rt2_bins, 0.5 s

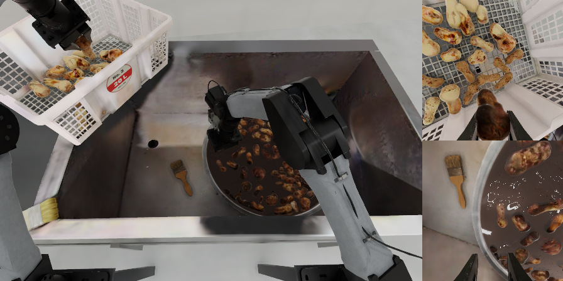R 397 -52 -147, -6 11 -99, 34 -93 -13, 33. L 537 301 173, 40 0 -91, 59 -76 27, 30. Camera 56 -4 552, 47 -2 -88, -2 -100 1

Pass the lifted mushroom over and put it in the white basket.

0 126 127 101 115 123 147 166 138 132 86 129 129 128 176
